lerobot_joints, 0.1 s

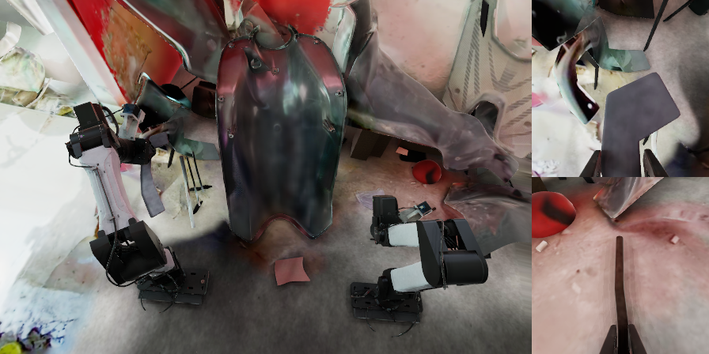R joints 7 83 13 12 50 53, 241 -411 28, 43 -72 -54, -87 -49 -4, 11. L joints 31 75 80 -69 26 29, 287 394 260, 56 -17 -81, -12 -98 13, 36. Camera -198 40 990, 51 2 -86, 8 -100 2
{"right_j1.pos": 7.1, "right_j2.pos": 83.0, "right_j3.pos": 13.4, "right_j4.pos": 11.9, "right_j5.pos": 50.5, "right_j6.pos": 53.4, "right_grip.pos": 12, "left_j1.pos": 30.9, "left_j2.pos": 74.9, "left_j3.pos": 79.8, "left_j4.pos": -68.9, "left_j5.pos": 26.1, "left_j6.pos": 29.1, "left_grip.pos": 38}

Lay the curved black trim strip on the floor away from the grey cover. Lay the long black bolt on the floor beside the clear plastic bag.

{"right_j1.pos": 7.0, "right_j2.pos": 84.4, "right_j3.pos": 12.0, "right_j4.pos": 13.9, "right_j5.pos": 48.5, "right_j6.pos": 53.4, "right_grip.pos": 0, "left_j1.pos": 37.0, "left_j2.pos": 73.3, "left_j3.pos": 76.7, "left_j4.pos": -68.0, "left_j5.pos": 28.2, "left_j6.pos": 30.5, "left_grip.pos": 21}
